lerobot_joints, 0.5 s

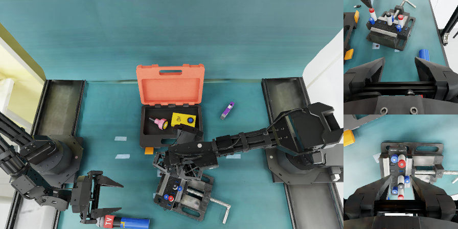R joints 8 22 -11 1 81 117, -68 -18 137, 1 -5 -100, -32 -95 4, 33. L joints -54 -16 61 88 44 -124, -149 177 128, 1 -85 -53, -100 0 -2, 60. Camera -202 -7 873, 42 1 -91, 0 -100 -2
{"right_j1.pos": 8.3, "right_j2.pos": 22.1, "right_j3.pos": -10.6, "right_j4.pos": 0.7, "right_j5.pos": 81.1, "right_j6.pos": 117.0, "right_grip.pos": 43, "left_j1.pos": -54.0, "left_j2.pos": -15.6, "left_j3.pos": 61.1, "left_j4.pos": 88.4, "left_j5.pos": 44.3, "left_j6.pos": -124.3, "left_grip.pos": 78}

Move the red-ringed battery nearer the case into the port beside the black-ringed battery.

{"right_j1.pos": 6.5, "right_j2.pos": 19.6, "right_j3.pos": -6.6, "right_j4.pos": 0.7, "right_j5.pos": 78.6, "right_j6.pos": 115.3, "right_grip.pos": 45, "left_j1.pos": -54.0, "left_j2.pos": -15.6, "left_j3.pos": 61.1, "left_j4.pos": 88.4, "left_j5.pos": 44.3, "left_j6.pos": -124.3, "left_grip.pos": 80}
